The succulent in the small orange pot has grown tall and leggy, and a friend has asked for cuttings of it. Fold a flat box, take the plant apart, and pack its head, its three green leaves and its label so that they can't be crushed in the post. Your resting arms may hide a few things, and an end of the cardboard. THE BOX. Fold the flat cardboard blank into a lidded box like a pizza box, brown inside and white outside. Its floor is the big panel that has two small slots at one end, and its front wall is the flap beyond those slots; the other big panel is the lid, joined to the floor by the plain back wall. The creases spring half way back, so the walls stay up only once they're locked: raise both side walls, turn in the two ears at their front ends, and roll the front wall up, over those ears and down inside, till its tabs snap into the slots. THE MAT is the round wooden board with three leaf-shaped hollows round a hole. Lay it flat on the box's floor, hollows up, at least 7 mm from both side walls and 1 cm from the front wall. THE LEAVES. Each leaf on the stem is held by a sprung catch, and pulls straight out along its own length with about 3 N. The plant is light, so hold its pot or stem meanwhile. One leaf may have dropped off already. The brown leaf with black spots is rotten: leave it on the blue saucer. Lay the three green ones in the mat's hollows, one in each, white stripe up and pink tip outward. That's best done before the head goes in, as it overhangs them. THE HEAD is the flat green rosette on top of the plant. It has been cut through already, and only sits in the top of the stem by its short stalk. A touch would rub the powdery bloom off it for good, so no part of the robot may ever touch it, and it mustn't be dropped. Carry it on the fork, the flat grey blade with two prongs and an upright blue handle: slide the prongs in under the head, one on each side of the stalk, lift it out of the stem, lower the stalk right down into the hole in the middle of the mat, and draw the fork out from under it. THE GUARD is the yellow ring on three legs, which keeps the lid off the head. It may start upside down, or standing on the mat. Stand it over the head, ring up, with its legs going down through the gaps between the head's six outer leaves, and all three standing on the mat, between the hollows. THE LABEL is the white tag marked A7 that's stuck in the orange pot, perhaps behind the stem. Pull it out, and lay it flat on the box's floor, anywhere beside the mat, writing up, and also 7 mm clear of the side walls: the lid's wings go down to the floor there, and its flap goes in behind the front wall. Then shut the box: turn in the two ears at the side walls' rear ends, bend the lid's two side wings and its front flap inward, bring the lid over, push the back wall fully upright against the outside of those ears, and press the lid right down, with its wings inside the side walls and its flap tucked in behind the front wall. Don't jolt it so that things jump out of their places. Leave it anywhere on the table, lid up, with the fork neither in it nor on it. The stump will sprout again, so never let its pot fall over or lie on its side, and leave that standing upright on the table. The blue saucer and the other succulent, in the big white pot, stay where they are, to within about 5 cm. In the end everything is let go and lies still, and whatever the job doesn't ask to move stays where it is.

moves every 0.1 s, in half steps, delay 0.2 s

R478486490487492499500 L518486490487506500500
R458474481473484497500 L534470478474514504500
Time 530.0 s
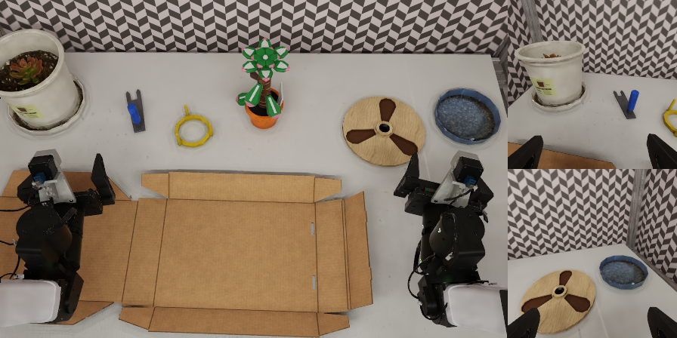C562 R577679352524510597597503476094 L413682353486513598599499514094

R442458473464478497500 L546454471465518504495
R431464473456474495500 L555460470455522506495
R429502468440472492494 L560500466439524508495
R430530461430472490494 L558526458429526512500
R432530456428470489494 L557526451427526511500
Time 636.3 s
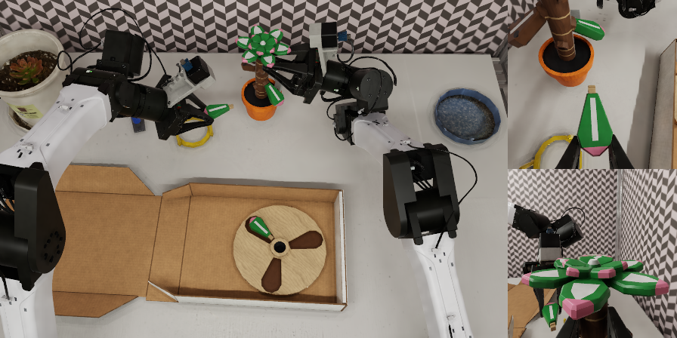C562 R498664395404474509509501600024 L473685376575563520531493405025

L533472451498460514500
L525474454499460513500
L526476453496458514500
L524480452496456514500
L522482453496456514500
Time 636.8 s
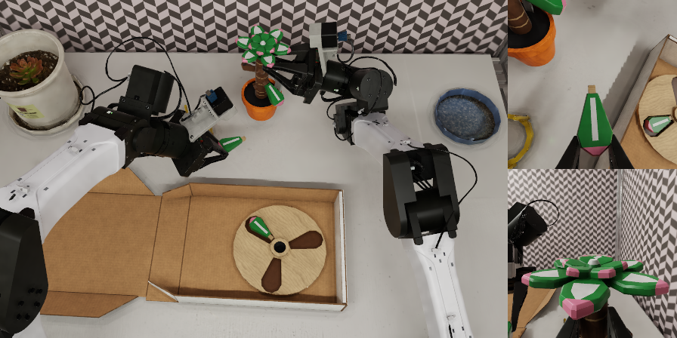C562 R498664395404474509509501600024 L480686360563573525548489413025

L521482448493456515500
L521482448495454515500
L516486450493454515500
L514490440491454516500
L512492440490452517500
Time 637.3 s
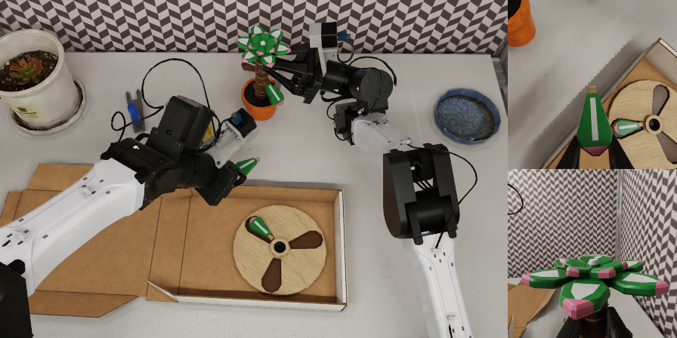C562 R498664395404474509509501600024 L488684346551580532564490424025

L509492442491454516500
L509492436493452516500
L508486438493450516500
L508480444495452515500
L514474445496452514500
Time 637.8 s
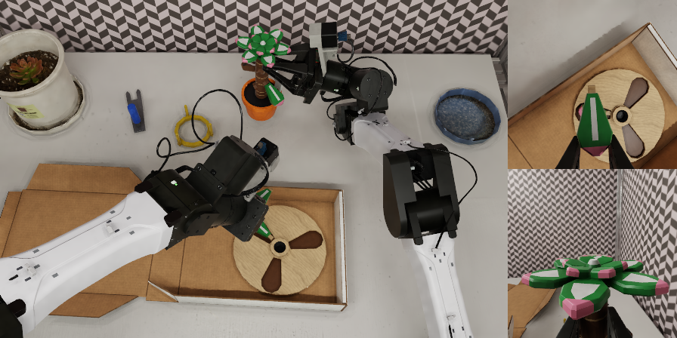C562 R498664395404474509509501600024 L494685330536587534579491439025

L514480445495450515500
L510490445494452519500
L507518446493454521500
L498536451492456523500
L494540460495462520500
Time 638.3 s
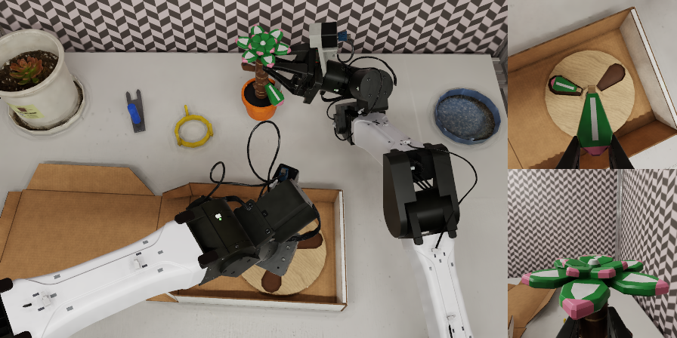C562 R498664395404474509509501600024 L502682316523591535590493457025

L490538482500472515500
L487532500504480511500
L486530511507486508500
L485536513507490508500
L487536514507492508500
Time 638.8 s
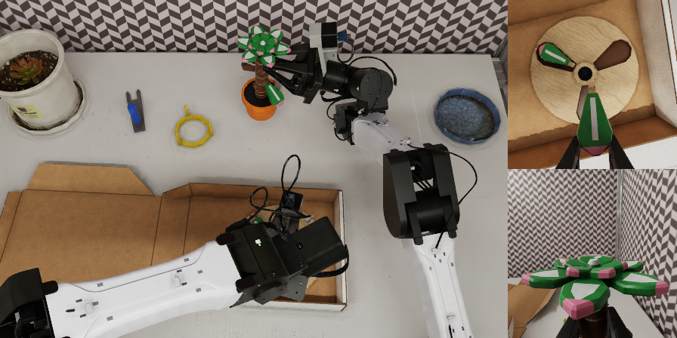C562 R498664395404474509509501600024 L504688308512594531596497471025

L490530513507494508500
L492526514507494508500
L492526514507494508500
L489528515507494508500
L487526514507496508500
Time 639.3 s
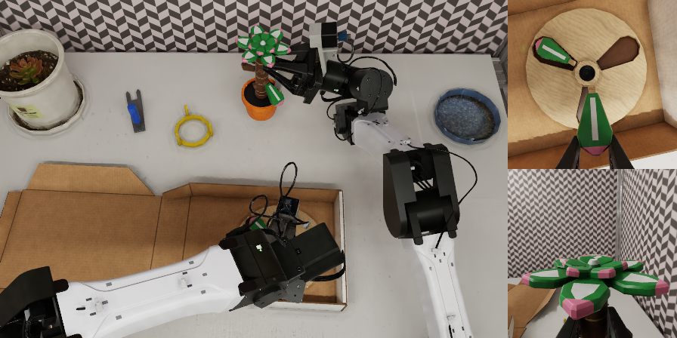C562 R498664395404474509509501600024 L503693308512594532596497473025

L488518512507496508500
L490512513507496508500
L490508513507496508500
L488508512507496510500
L486508511507496510500
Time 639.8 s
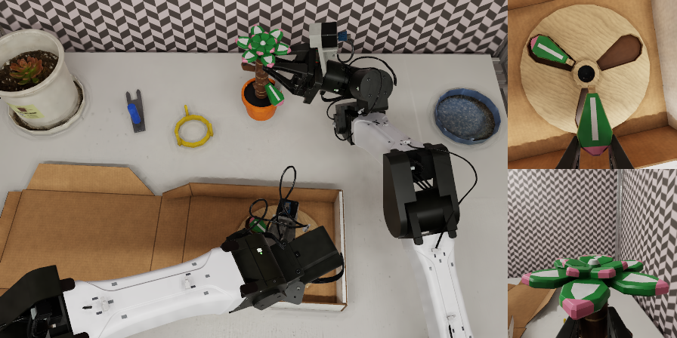C562 R498664395404474509509501600024 L504696308512594532596496473025

L487508509507496510500
L490504507504496506500
L494500504
L497500501
L498498499
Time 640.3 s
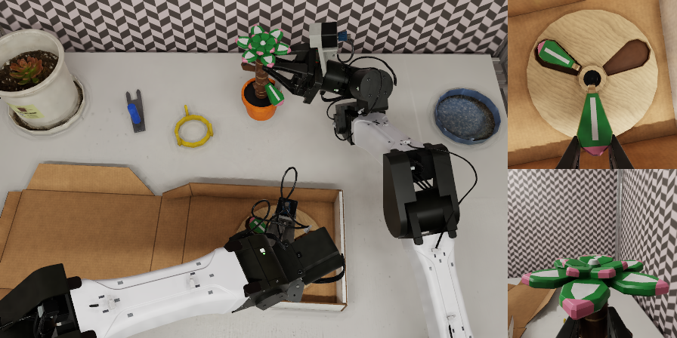C562 R498664395404474509509501600024 L502697309509593535597500475025

hold
hold
hold
L504498502
L504498502
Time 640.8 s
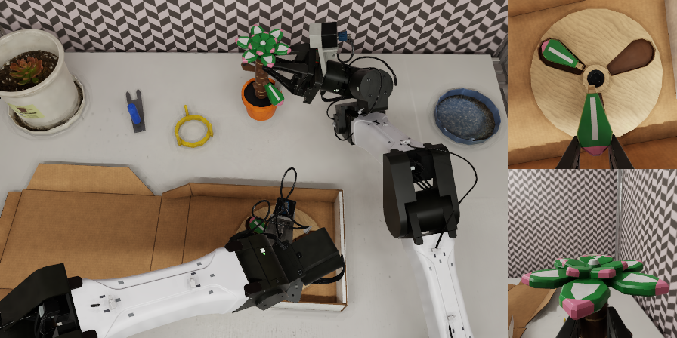C562 R498664395404474509509501600024 L502697309507593535597502475025

L501518487500508496500
L499540473499514493500
L495550472499514493500
L503538475498514490500
L519514487500512485500
L523510493500510485500
L515508491499508488500
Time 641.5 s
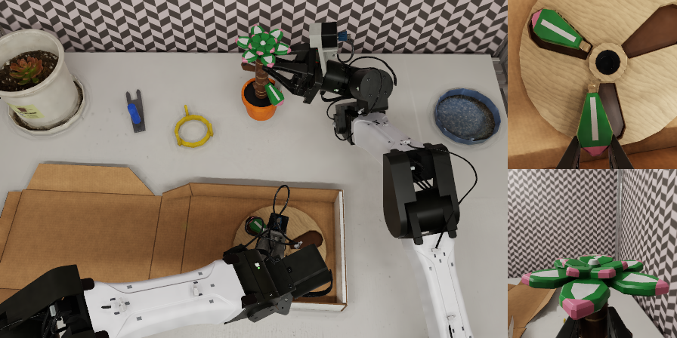C562 R498664395404474509509501600024 L498706307506594534596503473024

L512506488497508492500
L508506486496508494500
L507504485495508496500
L507504485495508496516
L506504487495508496516
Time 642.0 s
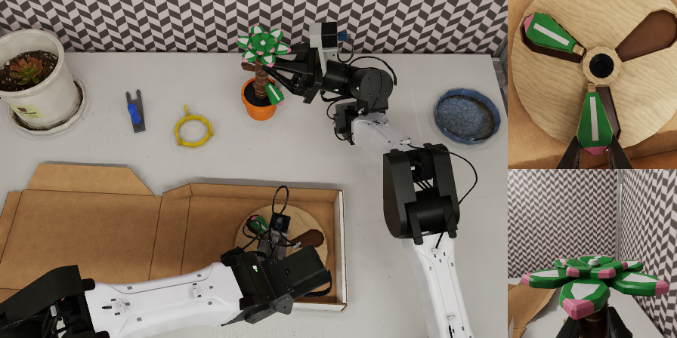C562 R498664395404474509509501600024 L500706307510593536596500472024

L504504486496508498511
L500502487496506500500
L496502489
L496502489
L495478491
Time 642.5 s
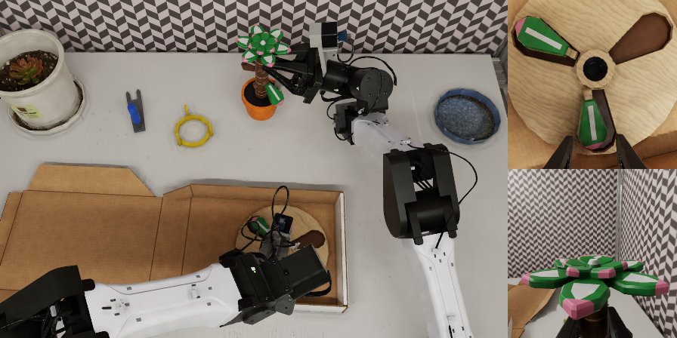C562 R498664395404474509510501600024 L502707307514593535595498470039

L494454493
L495424498
L502398505
L505372513506496496500
L502362514506494496500
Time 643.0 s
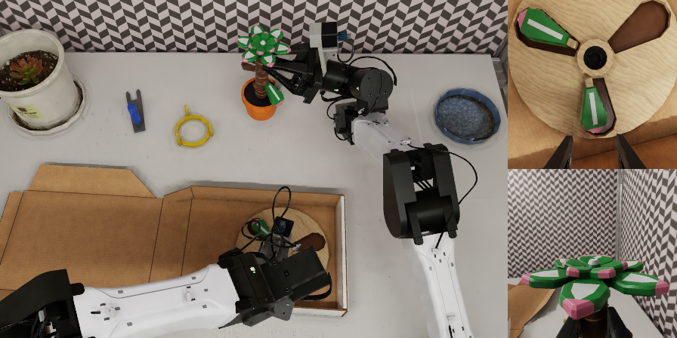C562 R498664395404474509510501600024 L500702304512594531594499467039

L494398513505494498500
L489442510504494502500
L485478509502494505500
L491488511503494503500
L500486515505494498500
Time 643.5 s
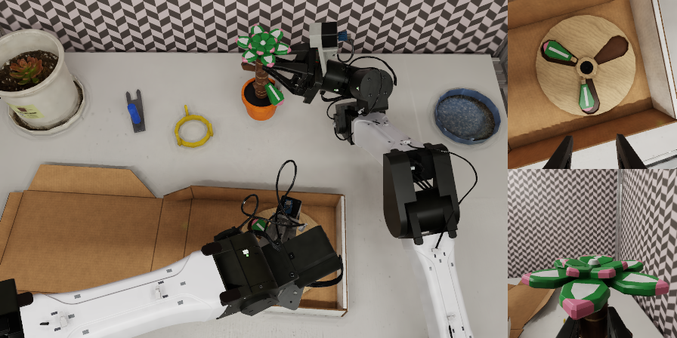C562 R498664395404474509510501600024 L502685304515594531594497466039

L505484518506494496500
L507484519507494494500
L505486518506494496500
L502492514505496498500
L499496511504496500500
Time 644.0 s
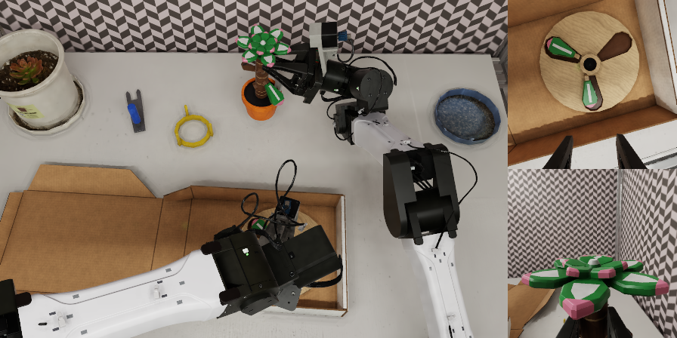C562 R498664395404474509510501600024 L501684304514594531594497466039

L497500507
L498502505
hold
hold
hold
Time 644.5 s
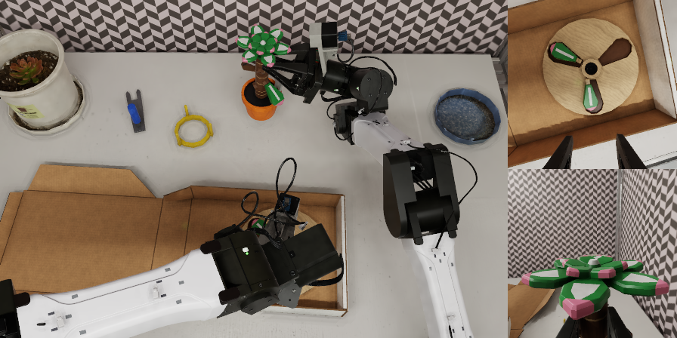C562 R498664395404474509510501600024 L501683305513593533595498468039

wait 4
L501528507490492507500
L502554514480484511500
L503580517474480514505
L503590508472482514505
L501564494476488509500
L504550486484494501500
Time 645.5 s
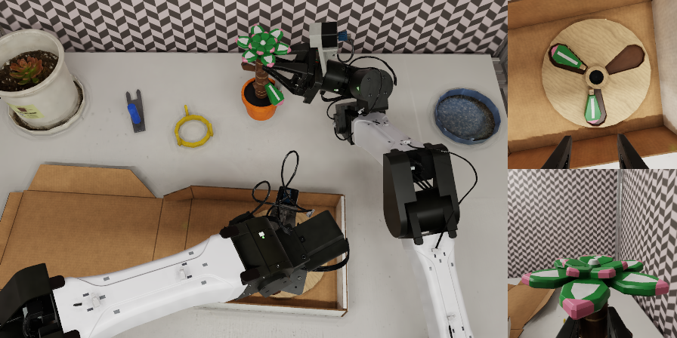C562 R498664395404474509510501600024 L502691310507595529597501476042

L506540487490498498500
L505544489492500499500
L500548487491500500500
L499548488492500503500
L497544488493500501500
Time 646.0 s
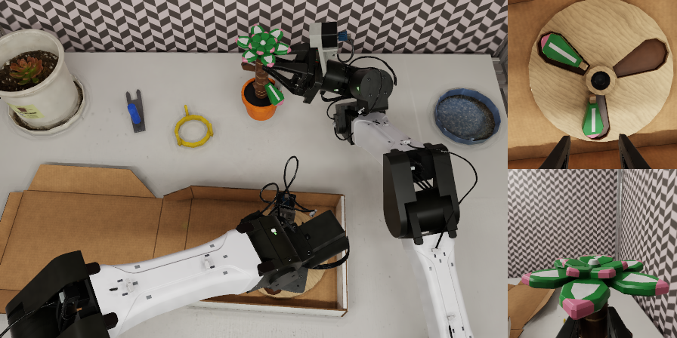C562 R498664395404474509510501600024 L502699310504597524598501480043

L499540488493502501500
L497534488492502503500
L499532488492502503500
L497534488492502503500
L495536487492502503500
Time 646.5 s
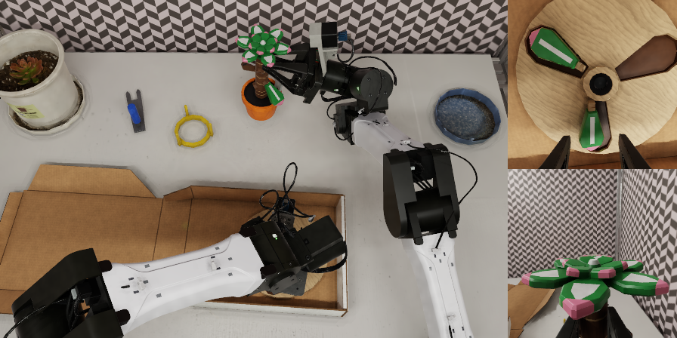C562 R498664395404474509510501600024 L503703310504597524598501480043

L493536486492502503500
L493530486492502503500
L493524486492502503500
L493522486492502503500
L493520486491502505500
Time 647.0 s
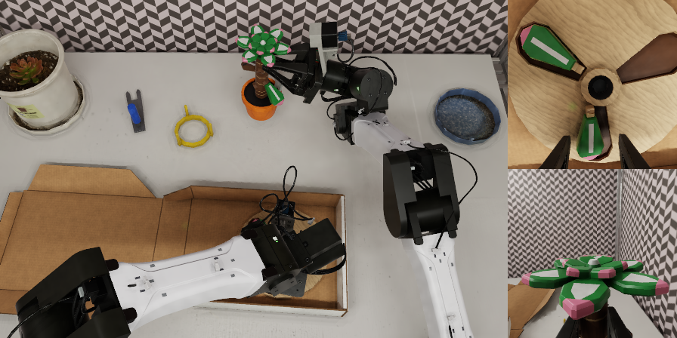C562 R498664395404474509510501600024 L503706310505597524598500480043

L491520485491502505500
L491518487491502505500
L492512490494500504500
L494506493
L497502497
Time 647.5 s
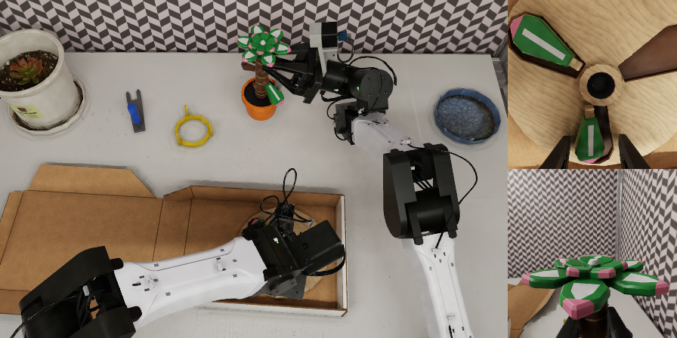C562 R498664395404474509510501600024 L503708309504597522598500480043

hold
hold
hold
hold
hold
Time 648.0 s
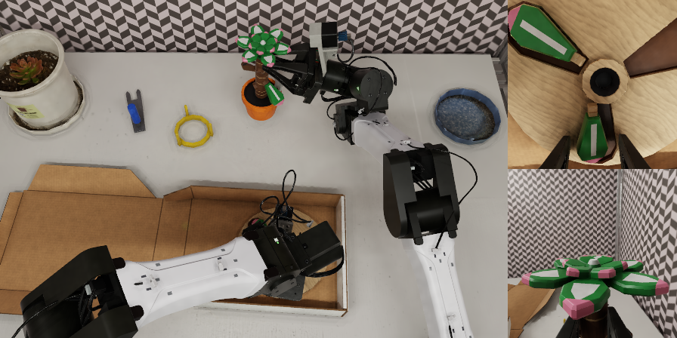C562 R498664395404474509510501600024 L502709308503598520598501480043

hold
L501500498
L500500496
L499502493
L497502492
L498502495501500498473
L499500497503500499473
L497498497503500499485
L502498496501500498490
L502498496501500498490
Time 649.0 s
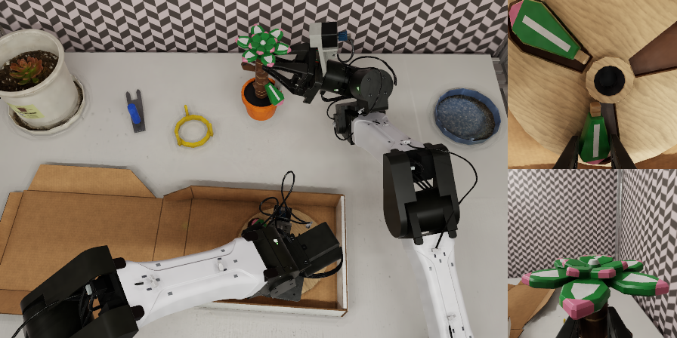C562 R498664395404474510510501600024 L501709308502598520598502481028

L502498496501500498490
L502498496
L500498496
L502490496
L503482497
L504474495
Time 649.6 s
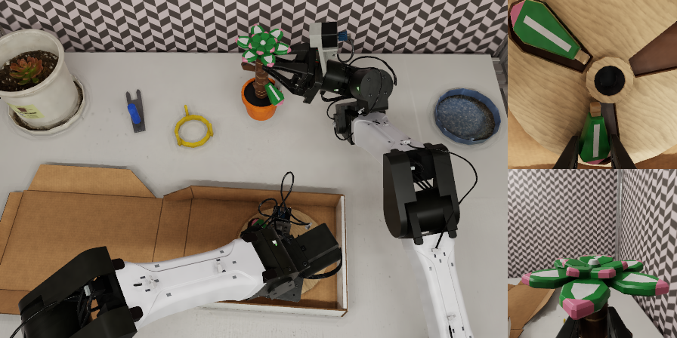C562 R498664395404474510510501600024 L501709308503598521598501481028

L506466496
L508468497
L510468502
L511472505
L512474508
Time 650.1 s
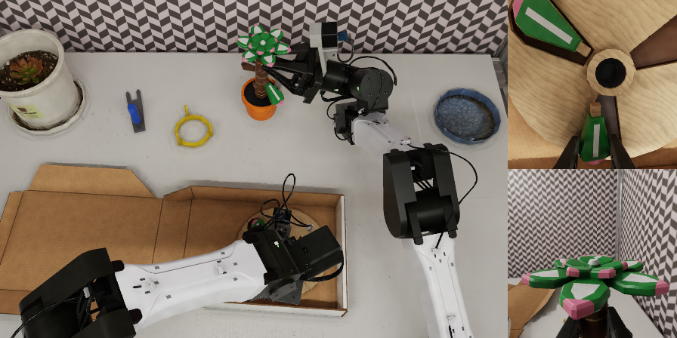C562 R498664395404474510510501600024 L501709307501598520598503481028

L514472508502502495490
L514472508502502495490
L512476508502502495490
L506484505
L502490501
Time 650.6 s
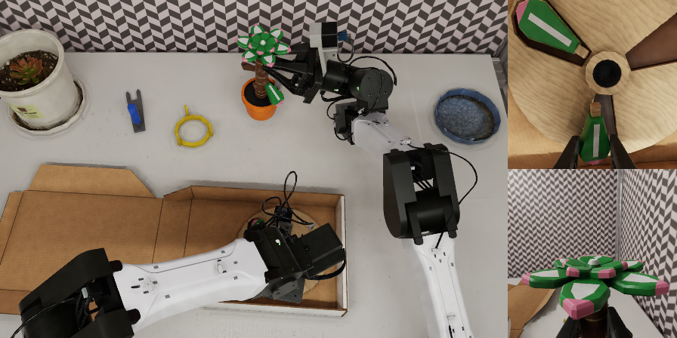C562 R498664395404474510510501600024 L502707307502598520598502481028

L500494500
L501498503
L501498503
hold
hold
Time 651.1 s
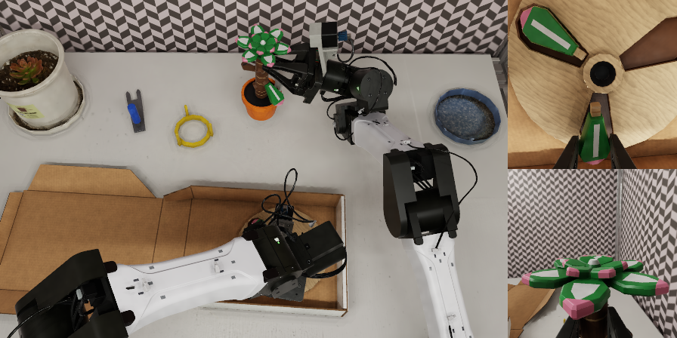C562 R498664395404474510510501600024 L502705307503598521598501481028

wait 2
L503504499497500501490
L503506497493504501490
L506508496490506502490
L505516494487506505490
L498526495488504508490
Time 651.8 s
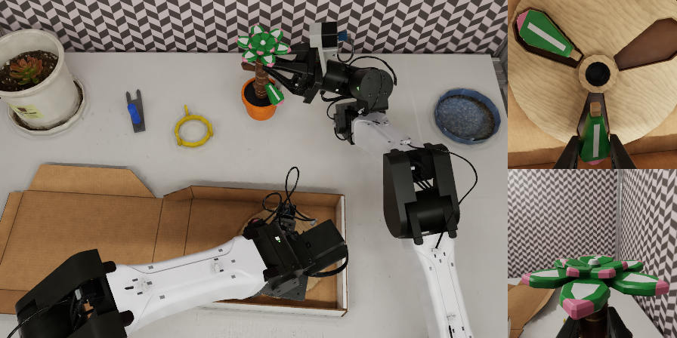C562 R498664395404474510510501600024 L503704307504598520598500479028

L494540495490502508490
L486546496491500509490
L486550496493500510490
L486552496494500508490
L486554498494500508490
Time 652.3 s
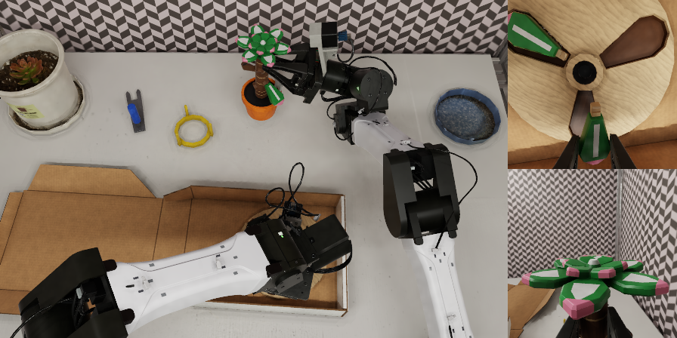C562 R498664395404474510510501600024 L505703307506598517597498476028

L486550498495498511490
L487546499496498509490
L487542499496498509490
L487538499497498507490
L487538499496498509490
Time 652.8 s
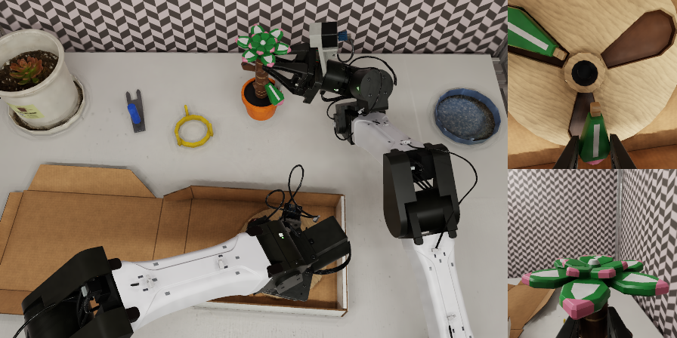C562 R498663395404474510510501600024 L505705307506599516597498476028

L486534498496498509490
L490522498498498505490
L494508499
hold
hold
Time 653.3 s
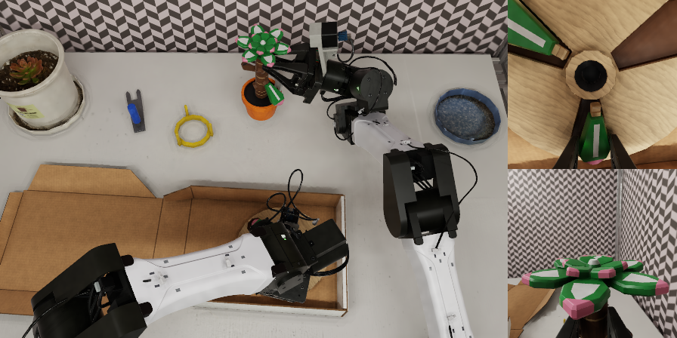C562 R498663395404474510510501600024 L504709306503599514597501476028

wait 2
L498498499
L498494499
L496494500
L492494503
L492498503
L492502503
L492502503
L492502503
L492502503
L492502503
L492502503
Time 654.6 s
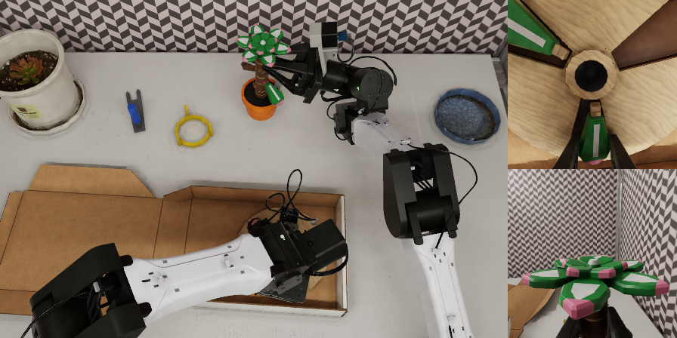C562 R498663395404474510510501600024 L504709306503599514597500476028

L492502503
L492502503
L492502503
L492502503
L492502503
L492496503
L492490503
L492484503
L492478503
L492478503
L492478503
L492478503
L492478503
L497484503
L505490502
L512496503504502495490
L514502504504502495490
L511502505504502495490
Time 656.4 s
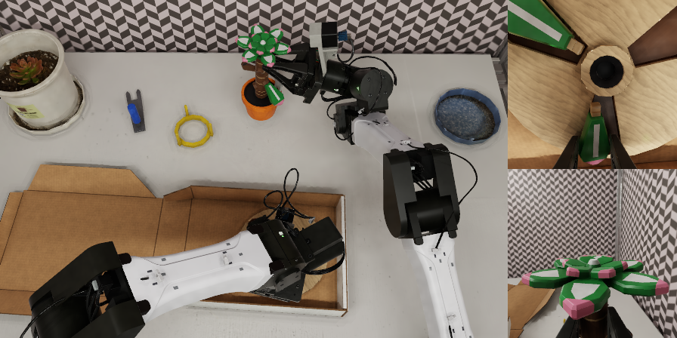C562 R498663395404474510510501600024 L501709306500599513597503477028

L513500506504502495490
L512500503504502495490
L512502503504502495490
L512502503504502495490
L512502503502502495490
L508502501
L504502500
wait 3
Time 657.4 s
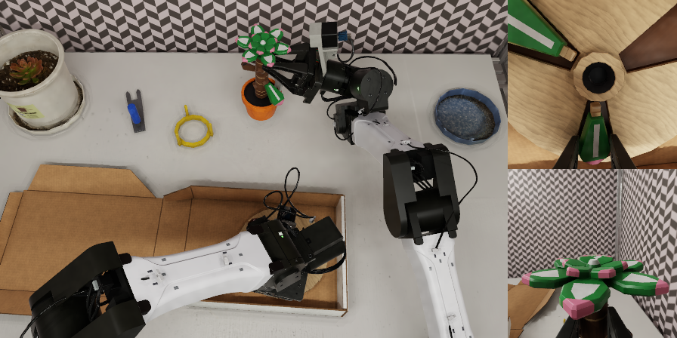C562 R498663395404474510510501600024 L502709307502599514597501477028

L500500500500500500514
L500500500500500500513
L500500500500500500510
hold
hold
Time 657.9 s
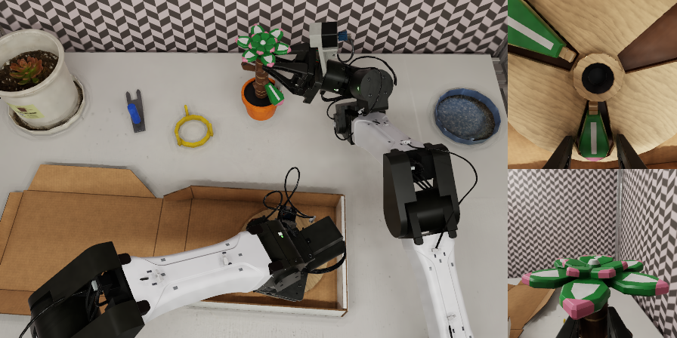C562 R498663395404474510510501600024 L503709307503599514597501477040

hold
L498476499
L498452499
L498424499
L504398502
L502374501
L496360498
L489398495
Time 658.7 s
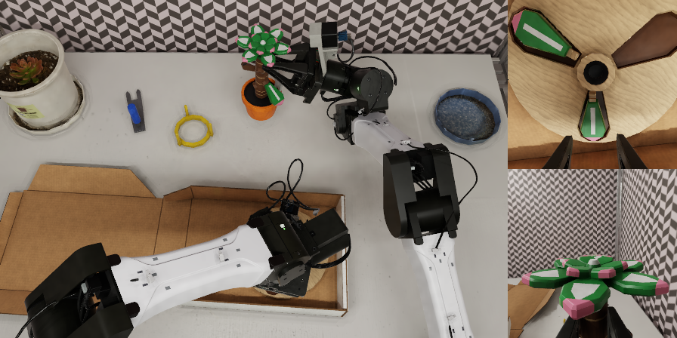C562 R498663395404474510510501600024 L503701308502599514597501477040

L483440490
L477478487497500507500
L483490490498500505500
L492490494
L497490497
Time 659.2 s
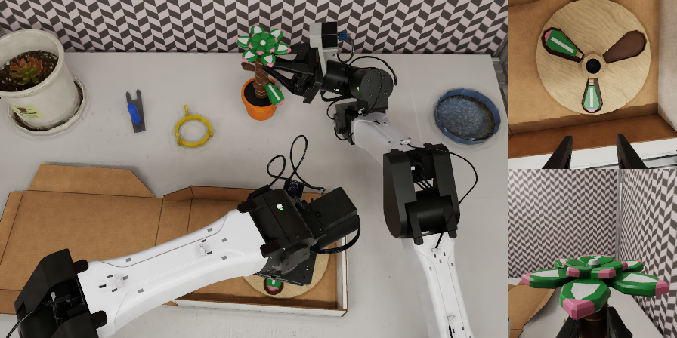C562 R498663395404474510510501600024 L503687308503599514597501477040

L501488498
L503490499
L504492500
L504496502
L504498502
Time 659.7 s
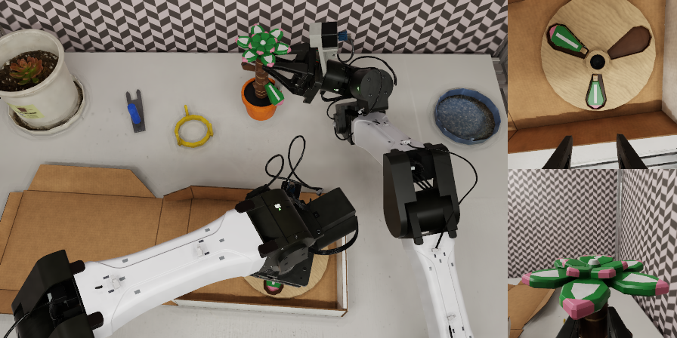C562 R498663395404474510510501600024 L502686307502599514597501477040

L504498502
L504498502
L504498502
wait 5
R500500500500508500490 L479494521509504495500
R500500500500518500490 L458488540518510490500
R501498503500524500490 L442484550522512490500
R498496504506526501490 L433482564525514487500
R496498505510526502490 L439484571528518486500
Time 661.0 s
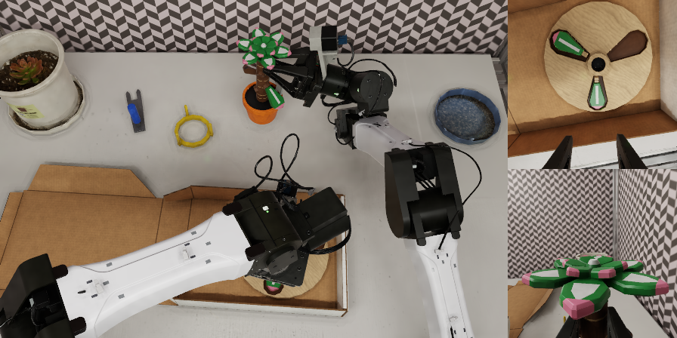C562 R499666395404475514514505599024 L499684309506598518597499474040

R493510501508524501490 L444494565527520488500
R492524499506522501490 L446492566527522488500
R492528499507520499490 L449490569530522487500
R495522498509518500490 L452490566528522486500
R494504495509512500490 L453488564528524486500
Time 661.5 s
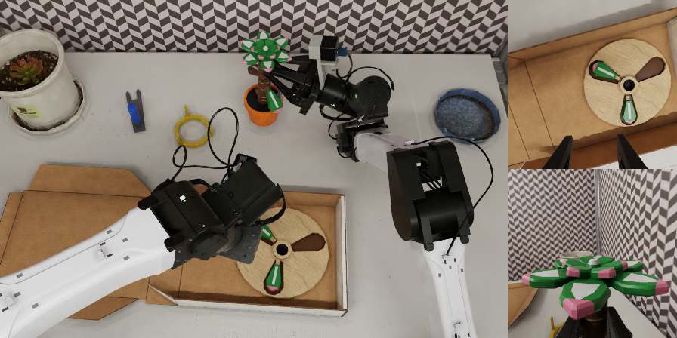C562 R500669396407476529529505596024 L485680320516593532594496467040

R494490493511506501490 L456486563527526484500
R493480490511502501490 L460488559527526484500
R492484490511500501490 L459486561528528482500
R491490487511498501490 L461484561528530482500
R491498485509496500490 L465484559528530482500
